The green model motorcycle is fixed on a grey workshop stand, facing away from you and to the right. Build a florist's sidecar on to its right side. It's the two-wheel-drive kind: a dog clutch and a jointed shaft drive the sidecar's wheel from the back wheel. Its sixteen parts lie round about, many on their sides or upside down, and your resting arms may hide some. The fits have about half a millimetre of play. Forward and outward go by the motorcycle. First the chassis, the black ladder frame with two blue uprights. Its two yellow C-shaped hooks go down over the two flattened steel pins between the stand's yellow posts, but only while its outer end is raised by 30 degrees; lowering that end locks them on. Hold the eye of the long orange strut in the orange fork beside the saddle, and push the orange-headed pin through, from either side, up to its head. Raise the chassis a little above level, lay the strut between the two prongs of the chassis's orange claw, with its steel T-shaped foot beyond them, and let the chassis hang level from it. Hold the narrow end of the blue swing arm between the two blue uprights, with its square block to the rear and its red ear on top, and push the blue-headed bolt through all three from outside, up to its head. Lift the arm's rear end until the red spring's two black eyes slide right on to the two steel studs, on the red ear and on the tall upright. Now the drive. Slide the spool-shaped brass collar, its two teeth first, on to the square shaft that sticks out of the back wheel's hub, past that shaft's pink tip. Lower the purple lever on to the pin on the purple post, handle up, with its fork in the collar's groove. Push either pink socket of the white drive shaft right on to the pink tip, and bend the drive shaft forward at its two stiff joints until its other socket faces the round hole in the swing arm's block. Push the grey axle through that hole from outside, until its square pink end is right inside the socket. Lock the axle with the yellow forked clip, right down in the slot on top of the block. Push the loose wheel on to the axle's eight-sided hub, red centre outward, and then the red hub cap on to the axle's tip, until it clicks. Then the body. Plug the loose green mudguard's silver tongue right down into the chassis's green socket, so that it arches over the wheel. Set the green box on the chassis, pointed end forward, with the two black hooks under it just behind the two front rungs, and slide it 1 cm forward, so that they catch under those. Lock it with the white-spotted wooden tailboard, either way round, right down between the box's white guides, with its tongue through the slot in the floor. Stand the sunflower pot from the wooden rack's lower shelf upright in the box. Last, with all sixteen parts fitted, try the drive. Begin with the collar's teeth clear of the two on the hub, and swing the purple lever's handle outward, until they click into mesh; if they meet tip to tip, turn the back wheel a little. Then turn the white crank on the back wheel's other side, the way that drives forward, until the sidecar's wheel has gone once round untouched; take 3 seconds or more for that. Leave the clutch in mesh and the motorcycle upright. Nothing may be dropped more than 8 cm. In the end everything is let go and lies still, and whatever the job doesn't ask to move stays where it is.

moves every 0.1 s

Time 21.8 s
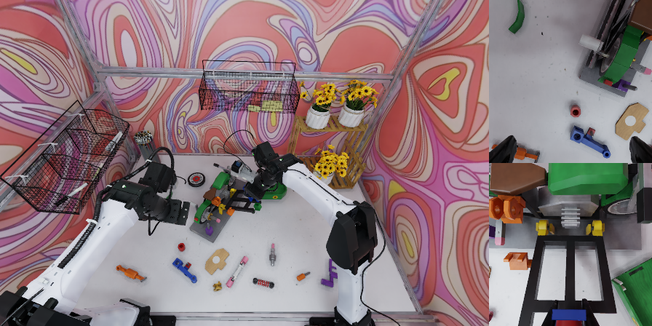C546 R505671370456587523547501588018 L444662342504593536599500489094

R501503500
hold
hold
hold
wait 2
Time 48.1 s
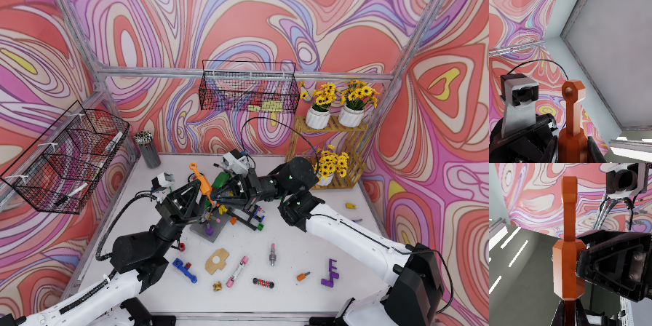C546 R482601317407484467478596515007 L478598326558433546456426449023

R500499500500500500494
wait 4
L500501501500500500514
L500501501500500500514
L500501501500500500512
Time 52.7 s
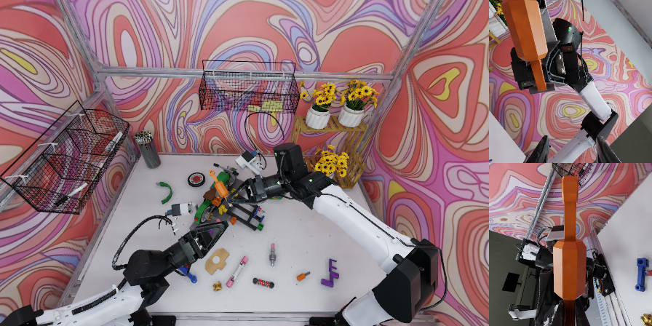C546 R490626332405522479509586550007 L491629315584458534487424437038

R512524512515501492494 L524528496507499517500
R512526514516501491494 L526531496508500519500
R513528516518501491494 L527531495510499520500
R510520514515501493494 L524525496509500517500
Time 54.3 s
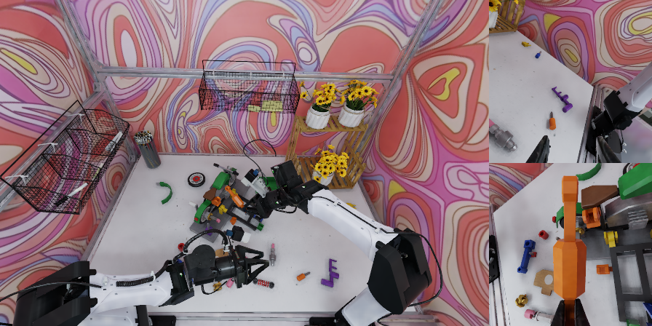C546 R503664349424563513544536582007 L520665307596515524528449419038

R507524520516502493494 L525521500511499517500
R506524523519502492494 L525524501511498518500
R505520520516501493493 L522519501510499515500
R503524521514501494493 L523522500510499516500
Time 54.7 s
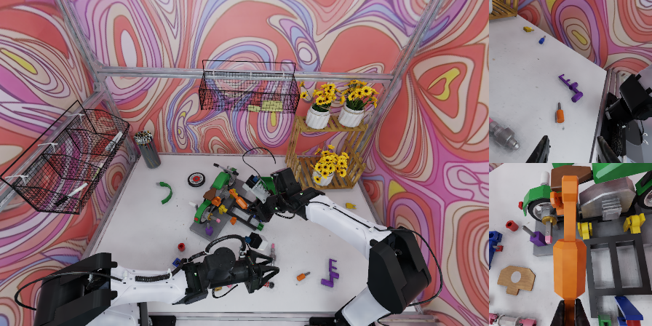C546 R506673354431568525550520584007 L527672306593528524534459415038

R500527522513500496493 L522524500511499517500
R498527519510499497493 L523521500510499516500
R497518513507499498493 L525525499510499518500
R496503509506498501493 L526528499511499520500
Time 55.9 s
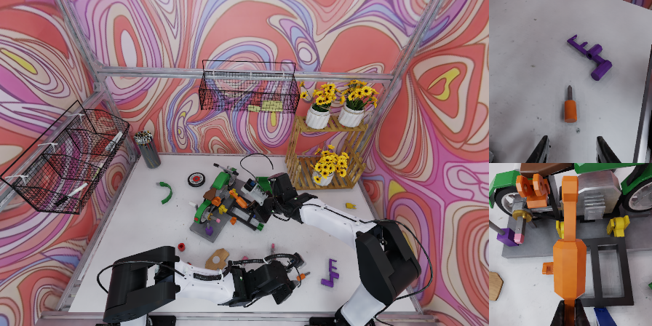C546 R506680359434568532551509586007 L545694304575559530543491410038

L511509500505500506500
L511507499505500505500
L510507499505500505500
L510508498505500505500
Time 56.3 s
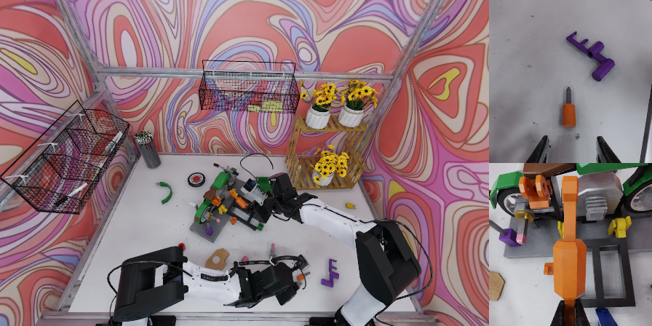C546 R506680359433567532550509586007 L547696304574560531543494410038

L510508499504500505500
L508506499504500504500
L506504499504500503500
L504502499504500502500
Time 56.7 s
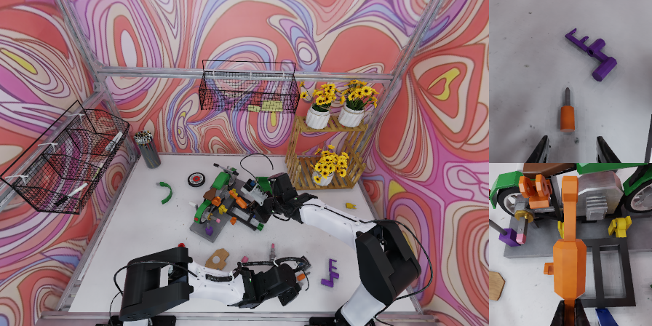C546 R506680359433567532550509586007 L548697304572562531543495410038

L504502499504500502500
L504502499504500502500
L504502499504501502500
L504502499503501502500
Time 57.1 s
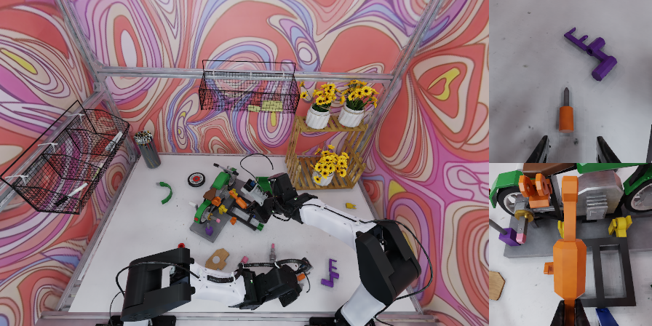C546 R506680359433568532550509586007 L549698304572562532543497410038

L503500500
hold
hold
hold
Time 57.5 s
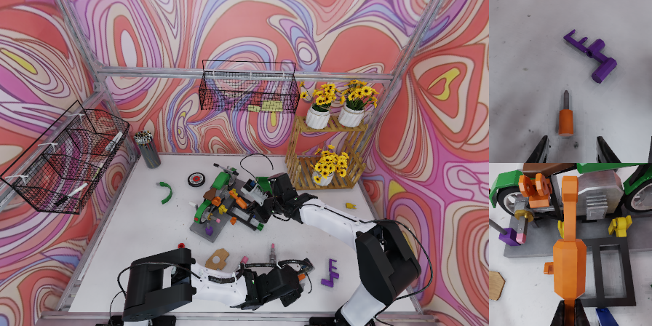C546 R506680359433568532550509586007 L550698304571562533542499409038

hold
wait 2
L497504500499499501500
L495507501499499503500
L494510502499499504500
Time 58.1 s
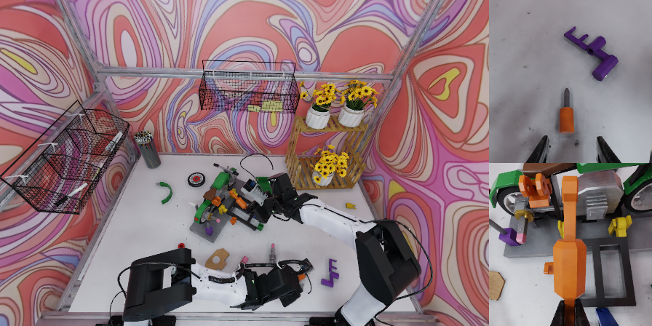C546 R506680359433568532550509586007 L549699304570563533542500409038

L493511503499498504500
L499511505
L505510507500499501500
L506507506
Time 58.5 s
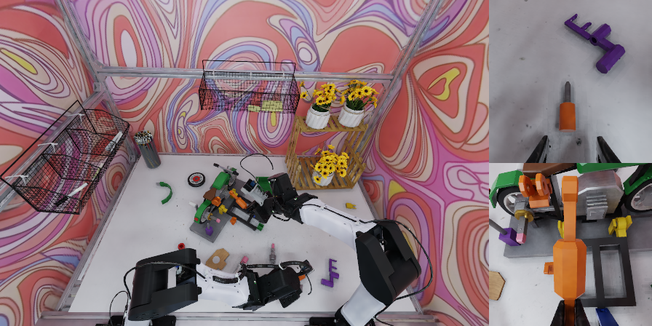C546 R506680359433568532550509586007 L549703304568566533543501410038

L507506506
L507503506
L509502507
L507500507
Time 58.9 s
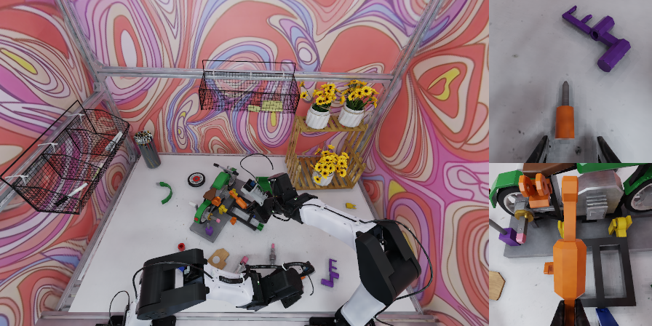C546 R506680359433568532550509586007 L550706304567567533542502409038

L507499507500499497500
L508499508500499497500
L509501509500499497500
L506500509500499497500
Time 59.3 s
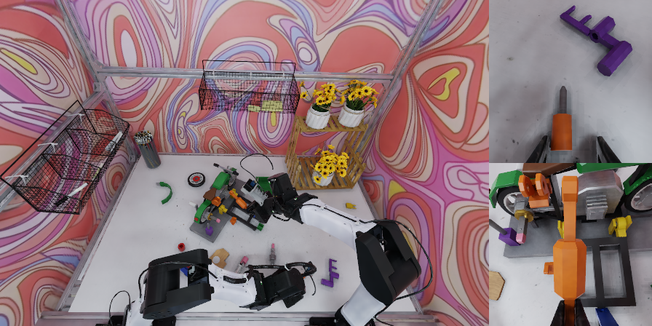C546 R506680359433568532550509586007 L552707305567566533542502409038

L503499508500499497500
L501499507
L501499506
L500499506
L500499506
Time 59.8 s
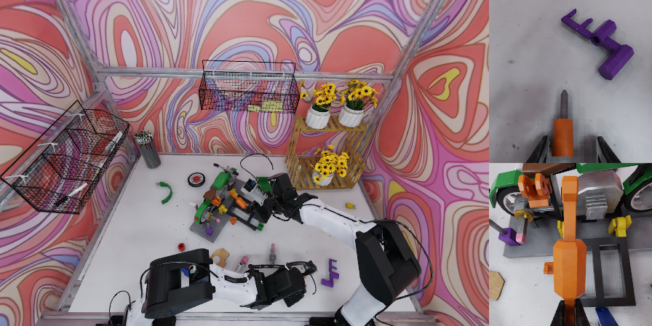C546 R506680359433568532550509586007 L553706305568566533543502410038

L500499505
L500500503
hold
L499501498
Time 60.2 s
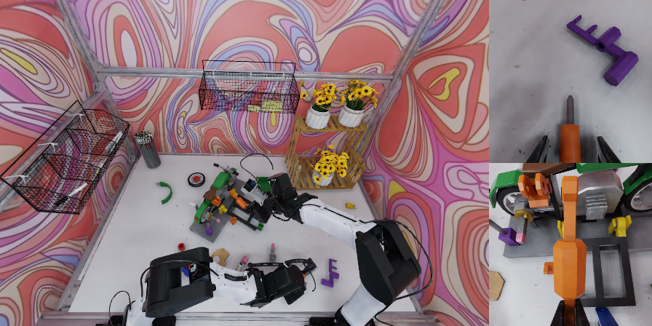C546 R506680359433568532550509586007 L553706307569564534544501410038

L499502498
L498502499
L498502499
L498502499
L499501499
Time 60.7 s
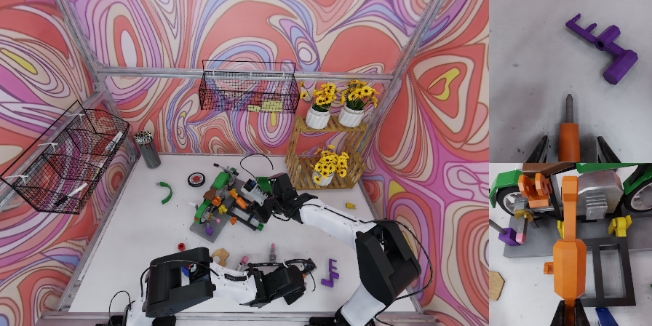C546 R506680359433568532550509586007 L553706307569565533543501410038

L499501500
hold
L500500500500500500462
L500500500500500500462
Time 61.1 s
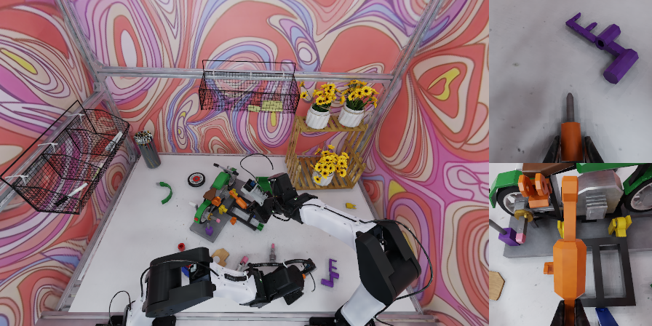C546 R506680359433568532550509586007 L553706307568565533543501410017

L500500500500500500482
L500500500500500500486
L500500500500500500486
L500500500500500500486
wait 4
L500490500
L499480500
L487473505500498500490
L475467510501495499490
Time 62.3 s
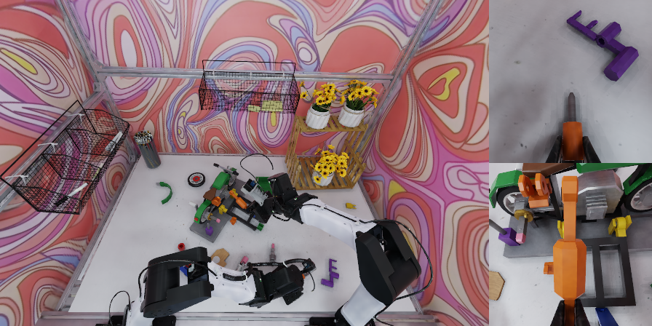C546 R506680359433568532550509586007 L551705307567566533544501410016

L477468511501495498490
L473470515502493497490
L469475517502492497490
L460477519502490497490
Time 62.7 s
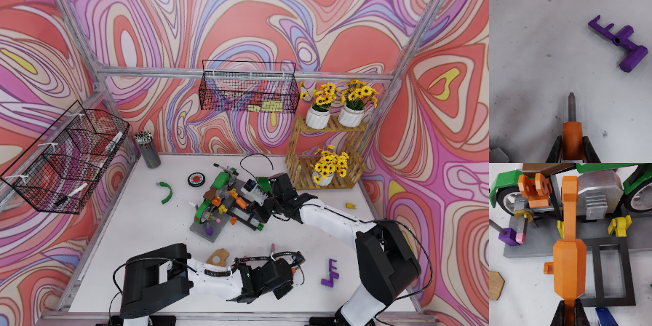C546 R506680359433568532550509586007 L544700310567565536547501412016

L459473523503489496490
L462469524504488494490
L463470523504488494490
L463472522504488494490
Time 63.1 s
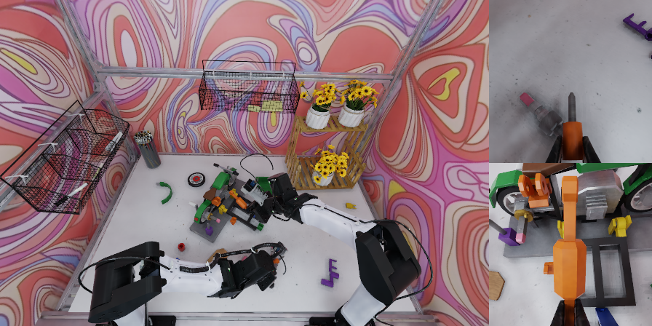C546 R506680359433568532550509586007 L528695317563564544556503417016

L462473523504488494490
L462473523503488494490
L461474523503488494490
L461475523503489494490
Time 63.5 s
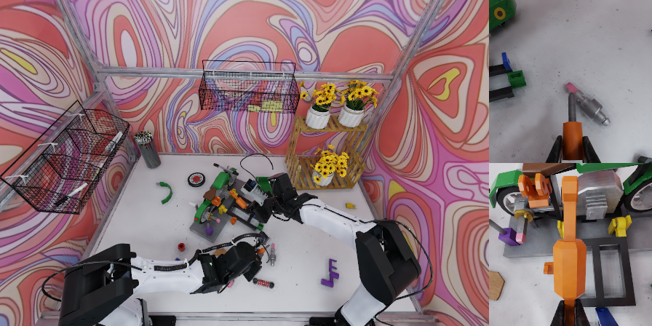C546 R506680359433568532550509586007 L516690324560560553565502424015

L460478521503489495490
L459481521503489496490
L459482519503490497490
L459483519503491498490
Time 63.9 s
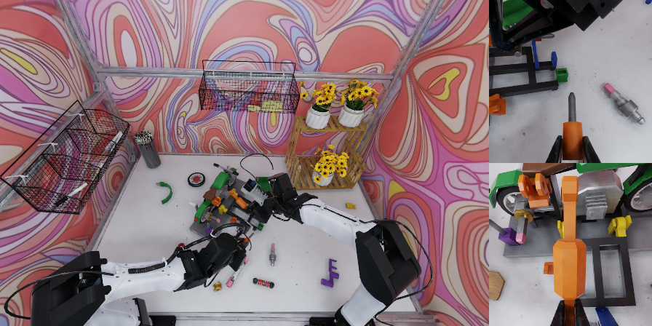C546 R506680359433568532550509586007 L503686331555556561574501432015

R499503498500500499493 L459483519503491498490
R499507496501500497493 L460484518502492498490
R499510495501500496493 L461485517502493498490
R497509494501499495493 L462486516502493498490
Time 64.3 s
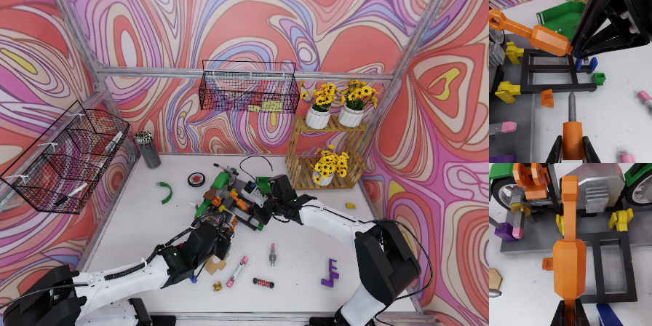C546 R507683358436569532551508585007 L490681339549553569581501441015

R495507494502499496493 L462487516502494498490
R495507493502498496493 L464487516502494498490
R495509492502498495493 L467488516501496499490
R495508493502498495493 L473488514501498499490
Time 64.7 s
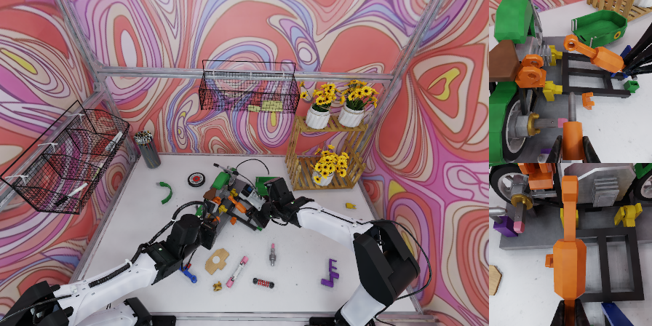C546 R506684356438571532551506586007 L478678346543551574586501449015

R495506495502498496493 L484490507
R496507495501498496493 L489489508501501499490
R497508495500499496493 L493487509
R496508495500499496493 L491486513503500498490
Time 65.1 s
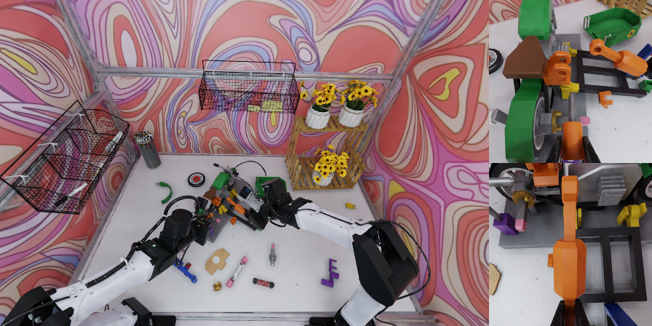C546 R505685355440573532550503586007 L471679349541553575588500452015

R496508495500498496493 L495485512503500498490
R494509494500498495493 L500484508503501498490
R493510494500498495493 L504482506504501498490
R492509495500498495493 L504482505504501498490
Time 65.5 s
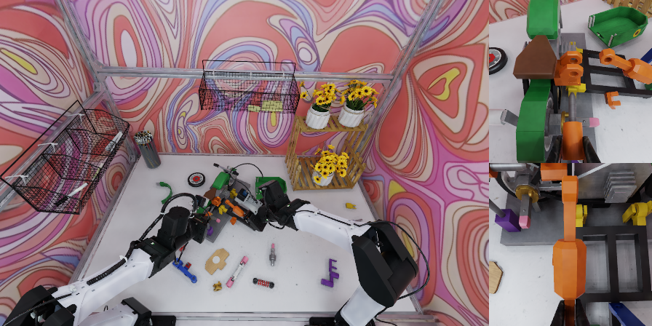C546 R504686354442575532550502587007 L470679351540553574588500452015

R491507498500498497493 L503483505504501498490
R490506500 L503484505504501498490
R488505502 L503484505503501498490
R487503503 L503485504503500498490
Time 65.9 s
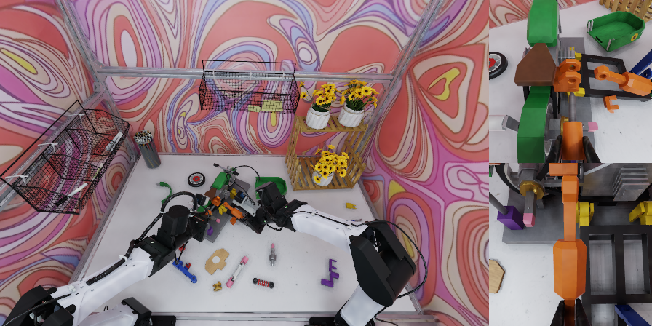C546 R502687353443576531549501587007 L471677352542551575587500451015

R489501503 L501490502
R492501503 L500497500
R493502503
R493502503
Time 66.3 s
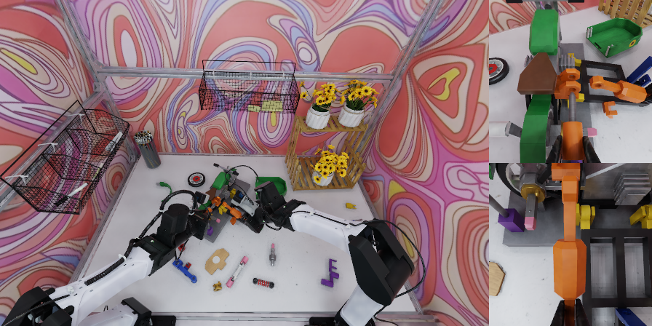C546 R501687353443576531548500587007 L471675352542550576587500451015

R493502503
R495502502
R497502500
hold
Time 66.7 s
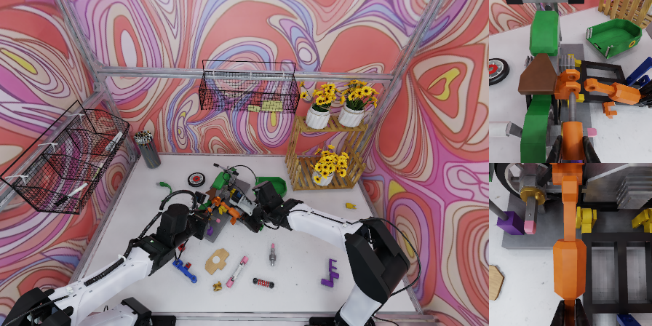C546 R500688353443576531548500588007 L471675352542550576587500451015

hold
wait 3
R499499501
R498498501
R497498502
